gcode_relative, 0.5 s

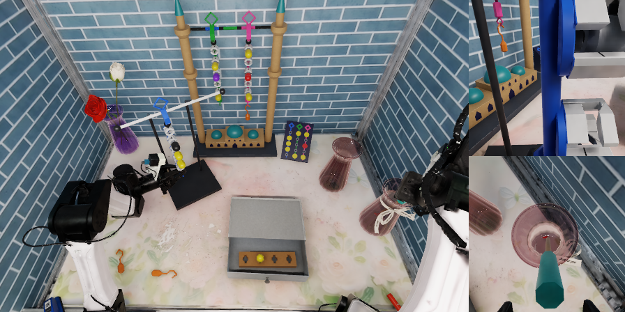R 237 -459 314, 51 -33 -80, -56 -83 -2, 49. L 452 176 143, 48 -88 -1, -88 -48 -1, 20. Camera -89 -39 847, 65 3 -76, 1 -100 -3

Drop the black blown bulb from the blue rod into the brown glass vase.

T1 G91 G1 X12.9 Y49.0 Z35.5 A0.8 B-7.2 C-0.2 S49.9
T2 G91 G1 X0.0 Y0.0 Z0.0 A0.0 B0.0 C0.0 S10.3
